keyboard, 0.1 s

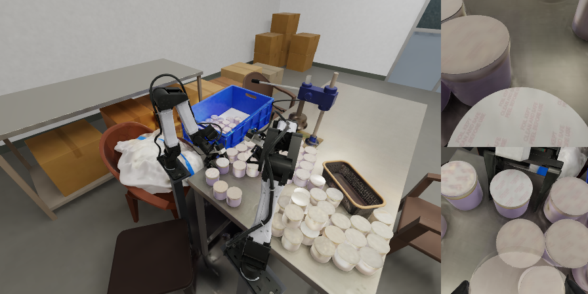R 138 593 679, -65 70 30, 40 -2 92, 66. L 12 709 731, 66 47 -58, -67 2 -74, 77. Camera 732, 0 62 78, 100 0 0

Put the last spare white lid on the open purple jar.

R> a12 f3 w6 x5 L> f1 k1 l1
